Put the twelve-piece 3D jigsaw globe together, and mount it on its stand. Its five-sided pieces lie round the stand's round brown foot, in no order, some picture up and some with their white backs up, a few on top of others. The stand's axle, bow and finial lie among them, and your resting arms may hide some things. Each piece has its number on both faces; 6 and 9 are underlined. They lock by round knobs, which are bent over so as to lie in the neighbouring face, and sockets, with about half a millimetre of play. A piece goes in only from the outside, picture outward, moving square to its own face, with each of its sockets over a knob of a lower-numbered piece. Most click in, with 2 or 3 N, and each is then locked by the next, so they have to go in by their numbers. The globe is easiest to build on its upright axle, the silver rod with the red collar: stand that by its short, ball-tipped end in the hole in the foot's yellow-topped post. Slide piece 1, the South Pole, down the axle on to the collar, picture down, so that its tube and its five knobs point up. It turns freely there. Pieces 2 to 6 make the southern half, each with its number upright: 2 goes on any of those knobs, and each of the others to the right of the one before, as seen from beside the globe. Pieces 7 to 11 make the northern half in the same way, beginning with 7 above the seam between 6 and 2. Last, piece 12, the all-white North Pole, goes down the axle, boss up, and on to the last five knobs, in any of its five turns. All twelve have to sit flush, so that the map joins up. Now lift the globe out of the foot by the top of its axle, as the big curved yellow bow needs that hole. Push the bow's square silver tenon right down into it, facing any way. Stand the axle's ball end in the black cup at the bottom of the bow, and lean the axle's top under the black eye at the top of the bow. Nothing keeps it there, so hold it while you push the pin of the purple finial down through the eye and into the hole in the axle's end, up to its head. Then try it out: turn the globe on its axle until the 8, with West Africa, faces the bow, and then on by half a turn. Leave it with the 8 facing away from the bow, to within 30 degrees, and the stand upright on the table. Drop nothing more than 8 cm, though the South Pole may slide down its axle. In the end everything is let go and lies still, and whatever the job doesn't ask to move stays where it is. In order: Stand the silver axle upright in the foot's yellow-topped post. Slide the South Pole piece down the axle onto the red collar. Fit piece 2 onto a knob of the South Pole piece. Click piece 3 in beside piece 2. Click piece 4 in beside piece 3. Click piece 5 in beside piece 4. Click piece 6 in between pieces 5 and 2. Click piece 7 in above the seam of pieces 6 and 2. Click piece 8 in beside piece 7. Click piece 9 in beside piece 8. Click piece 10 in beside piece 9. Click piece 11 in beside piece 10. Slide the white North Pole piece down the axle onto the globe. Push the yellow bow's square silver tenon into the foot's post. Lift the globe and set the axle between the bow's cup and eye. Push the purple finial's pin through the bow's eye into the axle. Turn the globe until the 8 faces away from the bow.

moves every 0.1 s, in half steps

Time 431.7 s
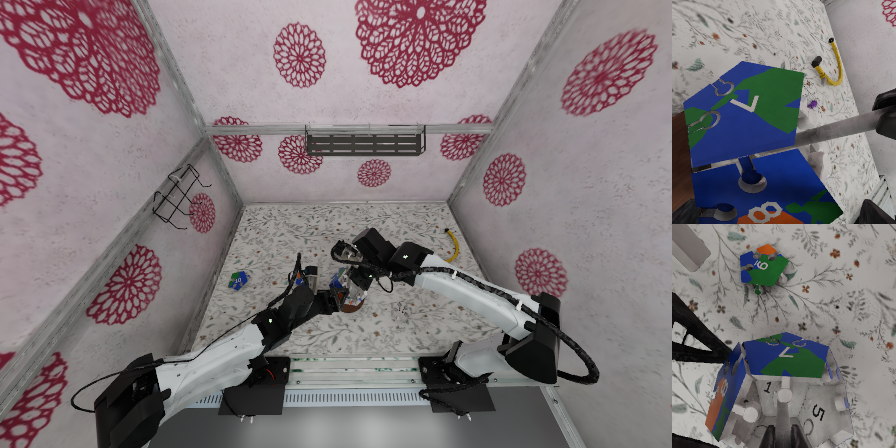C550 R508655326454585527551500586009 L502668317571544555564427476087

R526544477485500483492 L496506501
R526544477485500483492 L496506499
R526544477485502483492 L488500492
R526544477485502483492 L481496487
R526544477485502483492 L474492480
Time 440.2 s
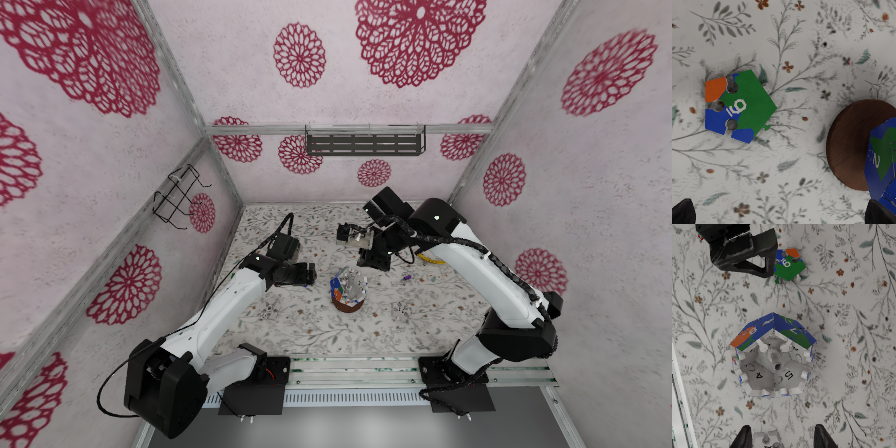C550 R514627323457589516520492598034 L470669332527592529596473493093

R500496492496474501500 L475518521460520516500
R501498494496474503500 L471524520457520512500
R501498494496474503500 L471526528457516510500
R501508496494464503500 L473536521458516506500
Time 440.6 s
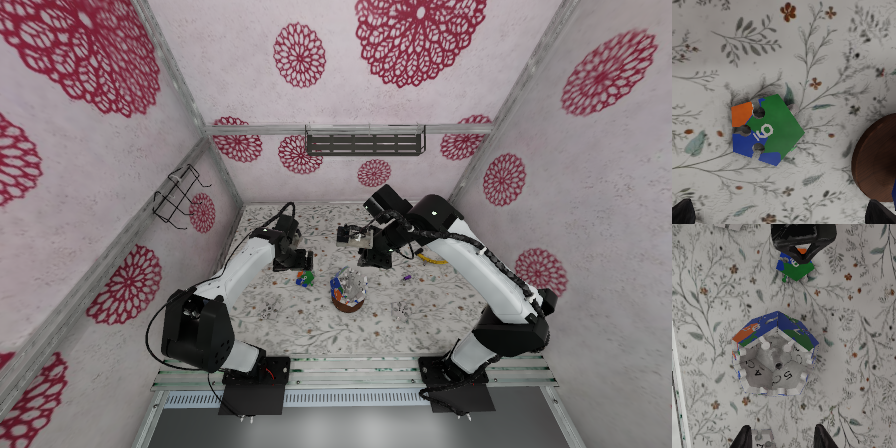C550 R514628324457589511511493599034 L466673342522597514598479492093

R497516496494454503500 L479538508460516503500
R496534503491446504500 L493556493467514500500
R492544501489444504500 L507566480473510499500
R493532497491454506500 L513552471479508496500
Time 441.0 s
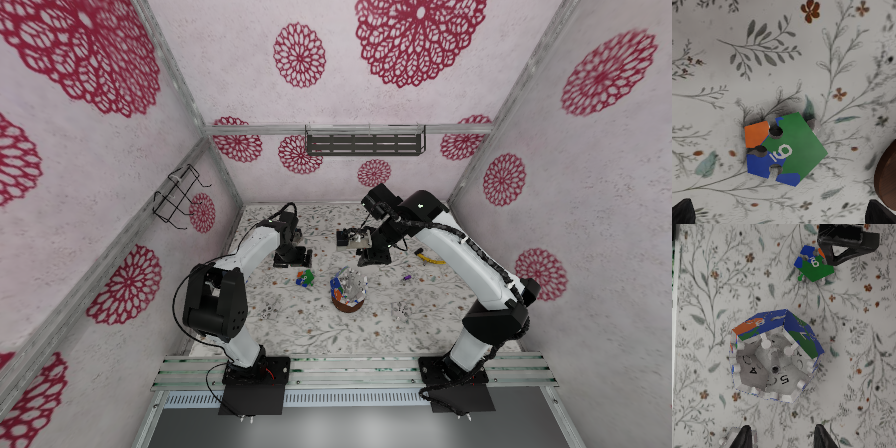C550 R514633326457590501494496600034 L464680346520598505598481490093

R493532493492456510500 L511534471483506497500
R496530491490458512500 L509520474485506497500
R499534494488460512500 L507514472485506497500
R497528494490468510500 L506516468483504497500
